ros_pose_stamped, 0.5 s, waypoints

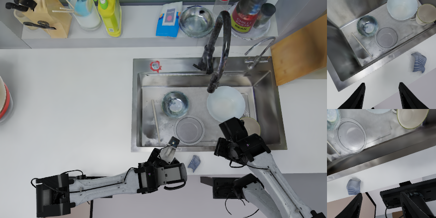R 138 -246 311, 1 1 -100, -32 -95 -1, 65. L 123 -14 309, 43 -23 -87, -50 -87 -2, 59. Camera 72 0 1239, 25 0 -97, 1 -100 0
right_pose: {position: {x: 0.1384, y: -0.2458, z: 0.3108}, orientation: {x: -0.986, y: 0.164, z: -0.002, w: 0.007}}
right_gripper: {position: 0.0649}
left_pose: {position: {x: 0.1228, y: -0.0140, z: 0.3092}, orientation: {x: 0.934, y: -0.251, z: 0.247, w: 0.057}}
left_gripper: {position: 0.0591}

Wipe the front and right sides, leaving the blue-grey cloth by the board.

right_pose: {position: {x: 0.1030, y: -0.1351, z: 0.2866}, orientation: {x: -0.964, y: 0.265, z: 0.005, w: -0.001}}
right_gripper: {position: 0.0659}
left_pose: {position: {x: 0.1383, y: 0.1210, z: 0.3365}, orientation: {x: 0.930, y: -0.281, z: 0.226, w: 0.066}}
left_gripper: {position: 0.0603}
